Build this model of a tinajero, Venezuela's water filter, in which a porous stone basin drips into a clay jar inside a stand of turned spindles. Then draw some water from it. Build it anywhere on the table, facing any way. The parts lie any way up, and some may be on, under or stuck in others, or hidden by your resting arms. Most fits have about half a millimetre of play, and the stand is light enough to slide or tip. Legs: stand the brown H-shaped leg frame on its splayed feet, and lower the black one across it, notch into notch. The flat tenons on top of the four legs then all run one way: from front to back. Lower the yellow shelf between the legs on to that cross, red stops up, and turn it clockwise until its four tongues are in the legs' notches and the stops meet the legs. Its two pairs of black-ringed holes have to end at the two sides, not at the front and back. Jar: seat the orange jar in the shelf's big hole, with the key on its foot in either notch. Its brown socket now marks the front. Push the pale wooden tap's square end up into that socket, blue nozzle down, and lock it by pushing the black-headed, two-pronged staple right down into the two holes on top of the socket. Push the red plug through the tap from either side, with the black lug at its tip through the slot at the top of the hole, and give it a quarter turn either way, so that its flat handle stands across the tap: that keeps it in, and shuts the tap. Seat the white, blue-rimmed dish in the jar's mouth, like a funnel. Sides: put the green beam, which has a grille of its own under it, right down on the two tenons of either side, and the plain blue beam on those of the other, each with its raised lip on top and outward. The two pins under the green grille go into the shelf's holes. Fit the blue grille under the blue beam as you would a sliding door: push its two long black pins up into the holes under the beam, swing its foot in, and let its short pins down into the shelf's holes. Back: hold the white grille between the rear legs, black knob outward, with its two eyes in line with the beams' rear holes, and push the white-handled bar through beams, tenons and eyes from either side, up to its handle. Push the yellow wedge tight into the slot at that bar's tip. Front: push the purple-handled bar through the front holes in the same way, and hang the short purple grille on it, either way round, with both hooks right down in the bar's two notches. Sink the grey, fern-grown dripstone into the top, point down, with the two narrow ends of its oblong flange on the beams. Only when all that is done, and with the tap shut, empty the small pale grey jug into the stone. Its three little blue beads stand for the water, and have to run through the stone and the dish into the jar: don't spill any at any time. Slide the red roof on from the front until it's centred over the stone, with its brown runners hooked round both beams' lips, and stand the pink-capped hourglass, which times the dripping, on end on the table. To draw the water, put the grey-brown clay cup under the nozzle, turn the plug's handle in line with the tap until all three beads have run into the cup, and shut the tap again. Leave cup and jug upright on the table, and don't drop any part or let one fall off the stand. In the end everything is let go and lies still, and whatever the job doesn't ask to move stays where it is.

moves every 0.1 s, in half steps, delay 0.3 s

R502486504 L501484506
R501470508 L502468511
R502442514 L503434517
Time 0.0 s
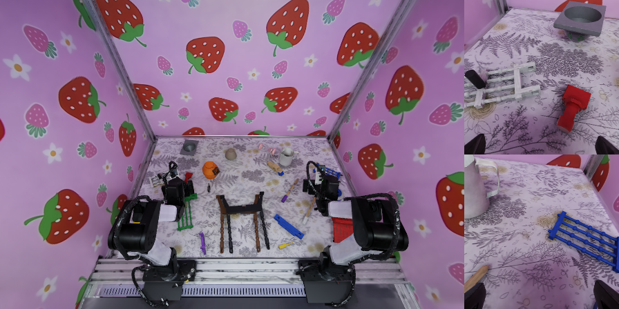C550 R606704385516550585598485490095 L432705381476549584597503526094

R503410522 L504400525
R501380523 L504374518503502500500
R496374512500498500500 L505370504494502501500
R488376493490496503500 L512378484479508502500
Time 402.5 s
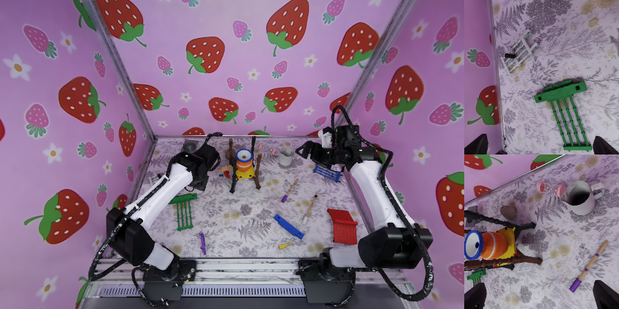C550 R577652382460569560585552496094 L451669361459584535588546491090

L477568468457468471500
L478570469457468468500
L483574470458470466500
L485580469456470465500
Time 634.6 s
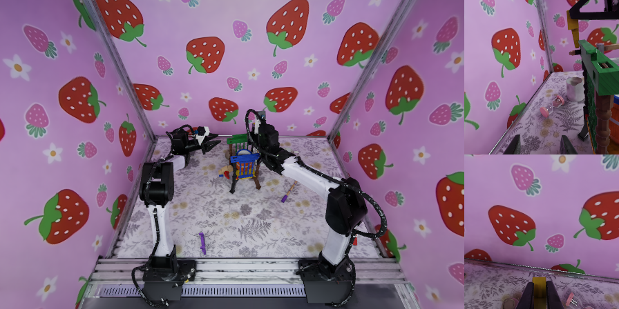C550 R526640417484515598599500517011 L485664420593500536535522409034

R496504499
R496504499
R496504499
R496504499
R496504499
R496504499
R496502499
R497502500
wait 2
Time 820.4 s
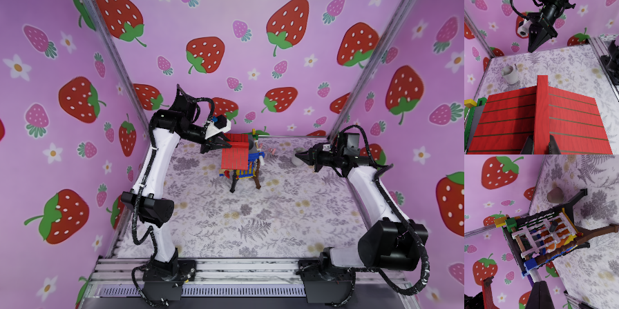C550 R567651384429544555524589461000 L498623372589546506498516401012

R470482545548480493500 L449548549474490491490
R470482540546480494500 L453552547474490491490
R466484542552478494500 L454558546475490494490
R462486542556476492500 L455562544475488494490
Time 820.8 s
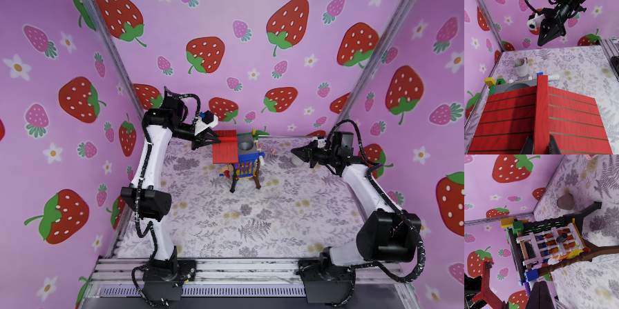C550 R564652390426537557529593478000 L488627381589544512507513401012

R455488541562476491500 L474564538475492494490
R453486537564474490500 L493566532475494497490
R452484532566476491500 L506554522476498495490
R451482529568476493500 L505546514478498496490
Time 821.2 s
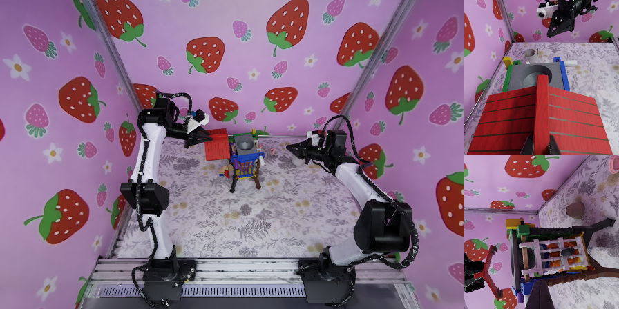C550 R559654396422529556534594498000 L480632388588544518515510402012

R449484522568476493500 L504538508478500496490
R448486516569476491500 L505538504478500496490
R447488508569478491500 L503536502478500496490
R449488502565480493500 L503536502478500496490
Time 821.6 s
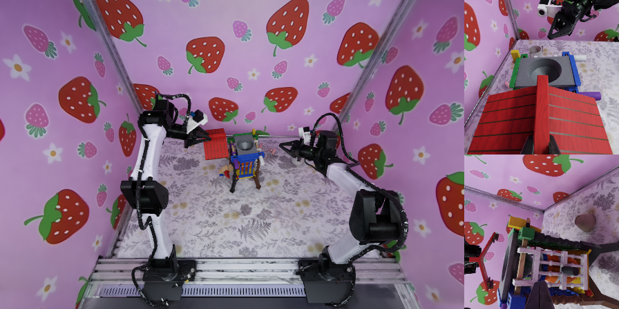C550 R552656400418519553536590524000 L479635391588544519517510402012

R461486499554484495500 L504534501478500496490
R467484498547486497500 L504526498482500497490
R472484497541488498500 L503510492490500497490
R472488494537490497500 L503496492
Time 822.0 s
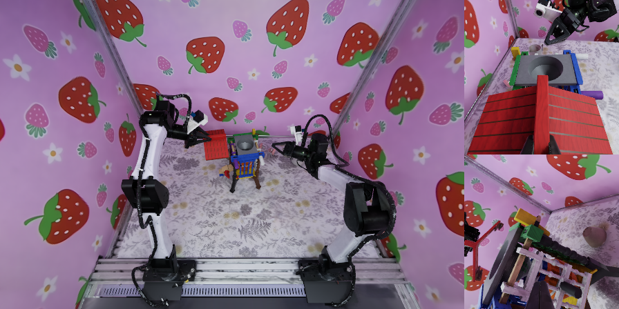C550 R545658402413510549536580548000 L479638392588545517517505402012

R475494494528490499500 L503492492
R478494493524492498500 L504490495
R478494493521494498500 L504490495
R476496492520494500500 L504488495
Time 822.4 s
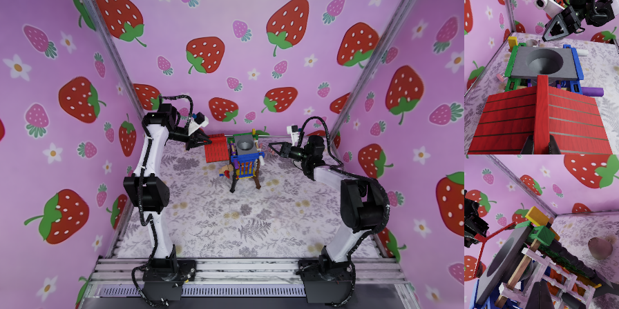C550 R542657401412504546535572560000 L479641392588546515518499402012

R478498493518494499500 L502490497
R484500498516496499500 L501490496
R490498500513498499500 L500492497
R493498500510498500500 L500492497
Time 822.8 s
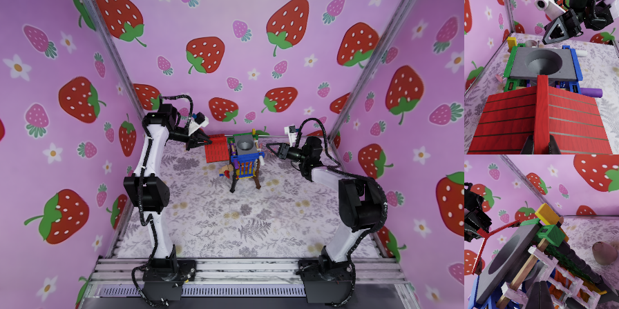C550 R539657400410502544534568565000 L480641391588545515517498402012

R493498500509498502500 L500492497
R493500500507498500500 L500492497
R494500501507498500500 L500494497
R494500501 L498496499
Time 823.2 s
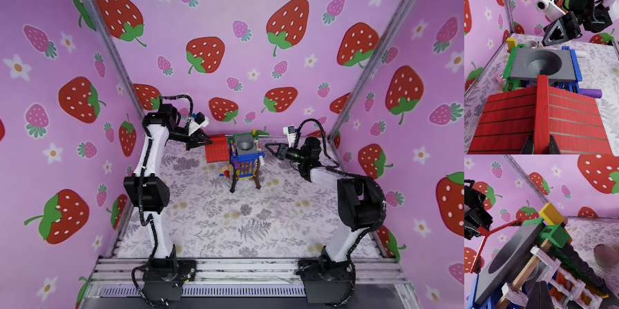C550 R538656400410501544534566567000 L480640391588545515517498402012

hold
hold
hold
hold
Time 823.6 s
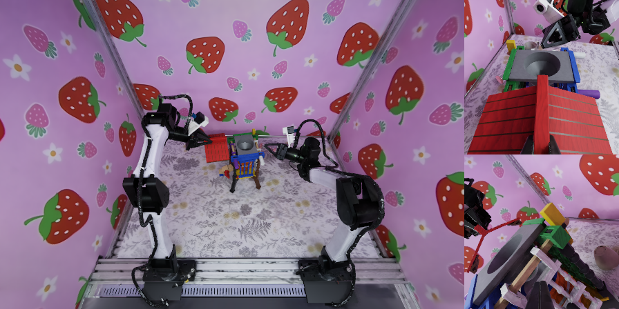C550 R538657400410500543533565569000 L480639391588545515517500402012

hold
hold
hold
hold
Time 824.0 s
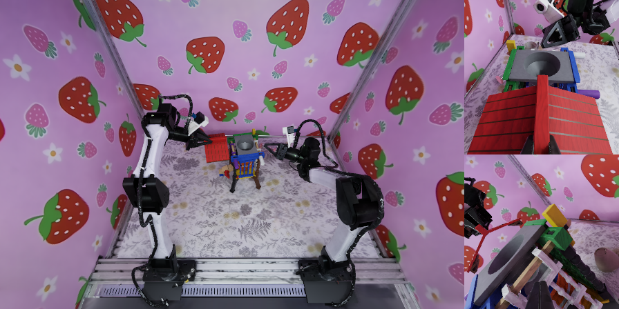C550 R537656400410500543533564569000 L480639391588545515517500402012

R494500498 L505500504
R485500497 L510500503
R478500496 L515502503
R475500497 L520502503
R478502499 L520504503
R483502503499506502500 L518500503
R489502504499506502500 L513498502
R498502506499506502500 L512496501
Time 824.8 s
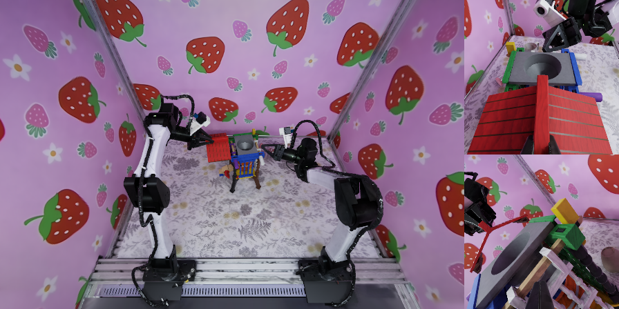C550 R533656398409500541531564570000 L482640391588544515516500401012

R502502507497506500500 L514498501
R505500506497506500500 L517500500
R504500505 L519500501
R504502505 L512500501
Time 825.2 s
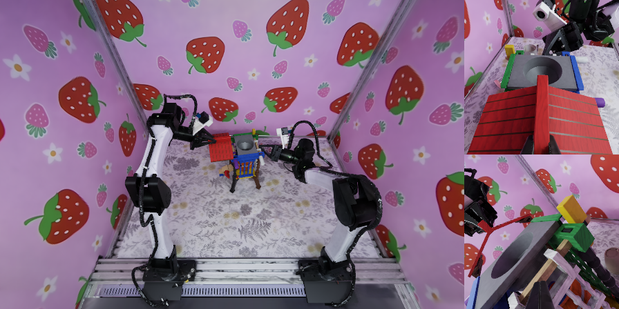C550 R531656398409499541531564570000 L484640392589544514516499401012

R503500502 L503498502
L499500502502498504490
L499500502504498505490
L497500500504498505490
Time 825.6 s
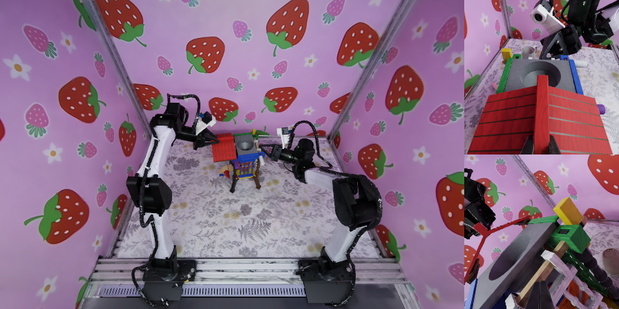C550 R532657399410500543533564570000 L487640392589543514516499401012

L497500500504498505490
hold
hold
R501496498
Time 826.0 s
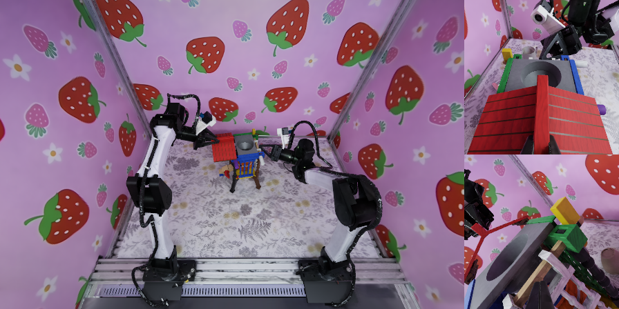C550 R532657399410500544533564569000 L487640392589543514516499401012

R501496498
R501496498
R501496498
R501494498
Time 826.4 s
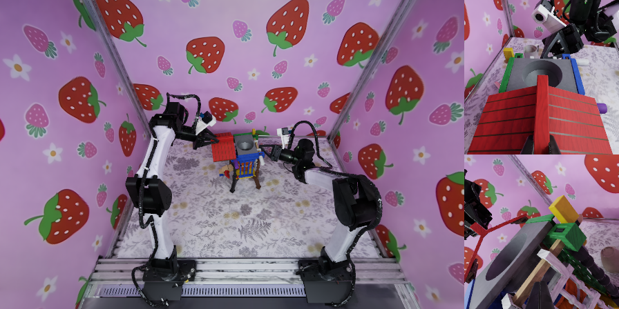C550 R532657399410500544533565568000 L486640392588545515517501401012

R501494498
R501494498
R501496498 L505500504497500498490
R501496498 L511502506
R500496500 L510502507
R500496500 L507502508
R500496500 L502504507
R500496500 L500504507
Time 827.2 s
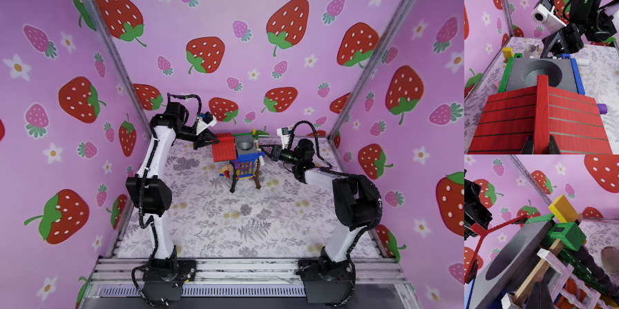C550 R532657399410500544533565568000 L488640392588545515516501401012

R500496500 L500504507
R500496500 L501504506
L501504506
L499504504
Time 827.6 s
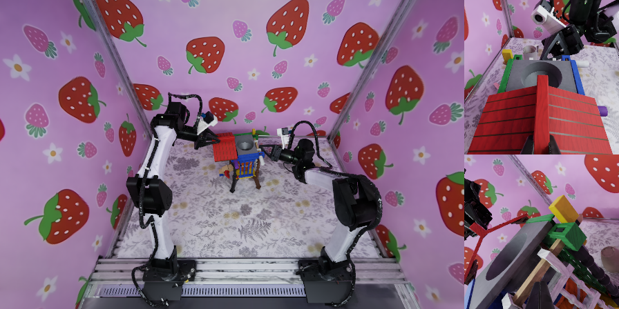C550 R532657399410500544533565568000 L488640392588544515516501401012

L499504504
L499504504
L499504504
L499504504
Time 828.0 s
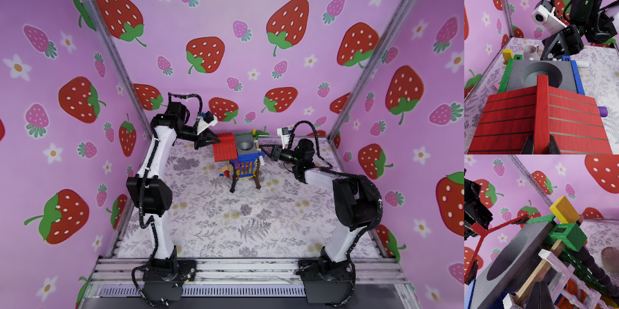C550 R532657399410500544533565568000 L488640392588544515517500401012

L500502503
hold
hold
hold
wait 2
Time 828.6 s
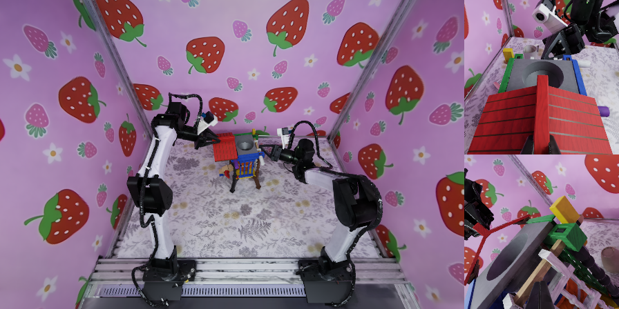C550 R532657399410500544533565568000 L488640393588545515517500401012

L503500500
L507500500
L509500502
L510500503
L513500502
L513500502
L513500502
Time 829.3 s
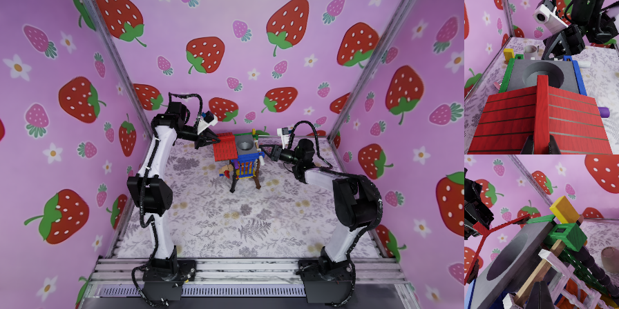C550 R532657399410500544533565568000 L488640393588544515517499401012

L516500502
L516500502
L513500502
L510500503
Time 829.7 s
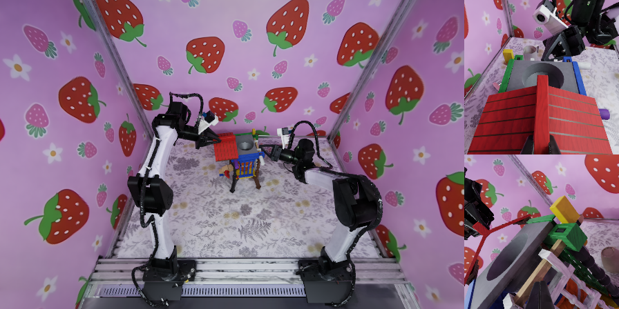C550 R532657399410500544533565568000 L489640393588544515517498402012

L508500503
L508500503
L506500502
L503500502
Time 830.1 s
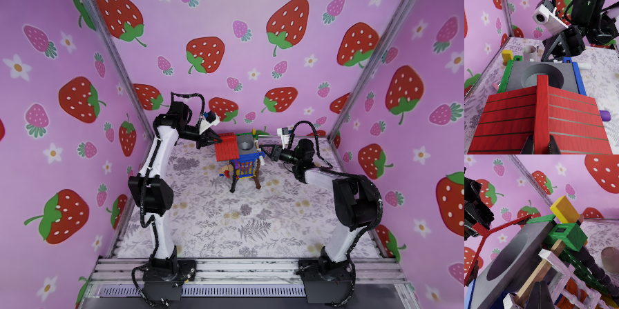C550 R532657399410500544533565568000 L490640393588545515517499401012

hold
hold
hold
hold
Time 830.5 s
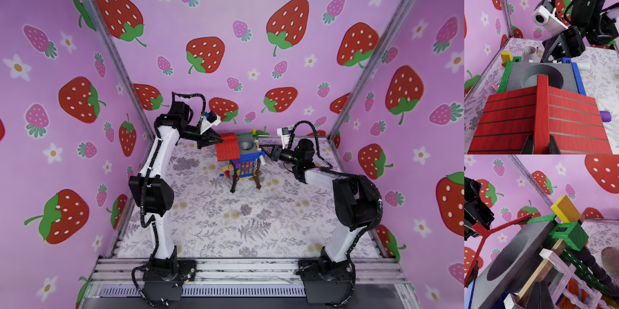C550 R532657399410500544533565568000 L491640393588544514517499401012

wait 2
L503500502
L506498502
L510500503
L513498502
L513498502
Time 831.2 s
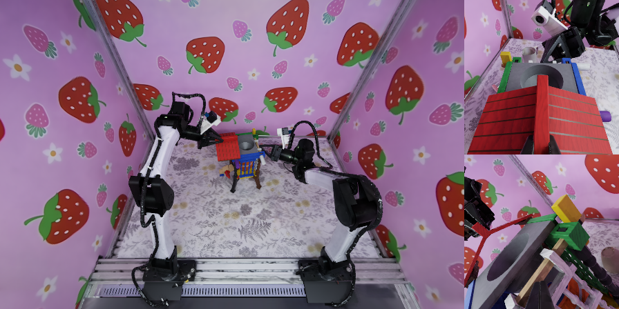C550 R532657399410500544533565568000 L491640393589544514516499401012

R497500498 L513498502
R495500496 L515498503
R495500496 L513498502
R495498496 L513498502
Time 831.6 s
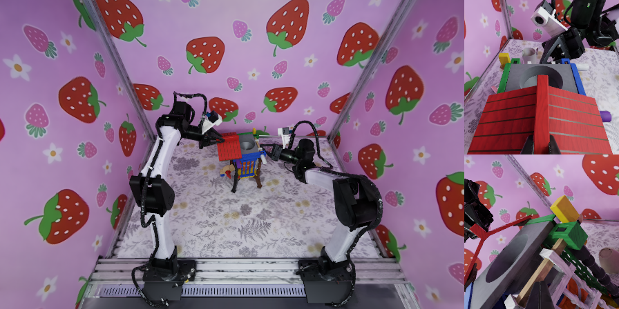C550 R532657400411500545534565568000 L493640394589544514516499401012

R495500496 L515498503
R495500496 L510498503
R497500498 L509498502
R497500498 L506498502
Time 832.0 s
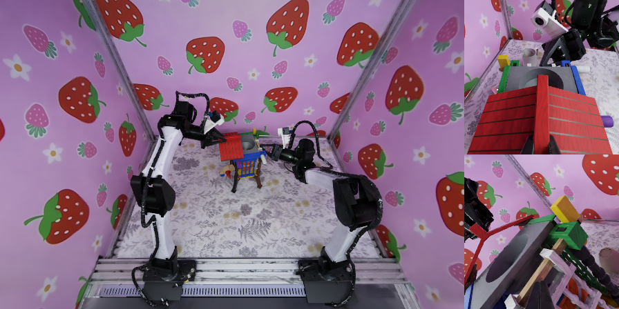C550 R532657400411500545534565568000 L494640394589544514517499401012

R497500498 L506498502
R497500498 L506498502
R497500498 L506498502
R497500498 L504500501
